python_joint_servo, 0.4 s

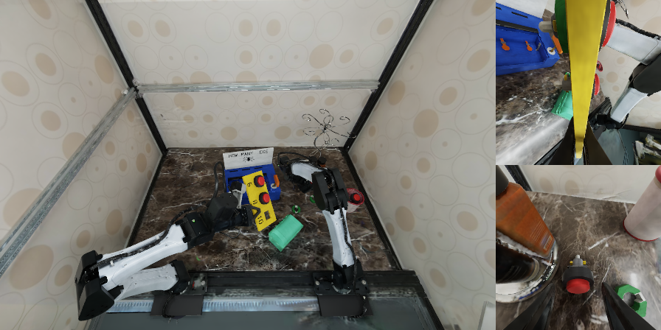R joints 18 137 102 -59 49 97, 456 -286 37, 20 -73 -65, -97 -24 -3, 64. L joints -56 60 47 -17 2 -51, 192 13 242, 47 -73 -50, -31 -67 68, 8. Camera -135 40 883, 65 1 -76, 0 -100 -1
right.servo_j([0.320, 2.387, 1.788, -1.027, 0.864, 1.693])
right.gripper.move(0.064)
left.servo_j([-0.974, 1.041, 0.812, -0.294, 0.029, -0.891])
left.gripper.move(0.008)

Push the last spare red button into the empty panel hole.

right.servo_j([0.301, 2.388, 1.757, -0.969, 0.867, 1.663])
right.gripper.move(0.065)
left.gripper.move(0.000)
